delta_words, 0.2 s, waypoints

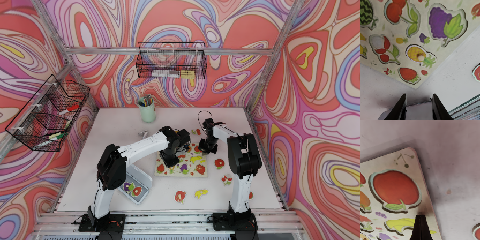R 145 872 477, -19 98 -4, 93 17 -33, 0. L -60 798 379, -9 100 0, 50 5 -87, 35. Camera 895, 0 76 65, 100 0 0

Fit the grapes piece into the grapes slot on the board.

R tipaway 0 L left 50 up 69 near 18 tipaway 4 ccw 30 tipright 5 open 1
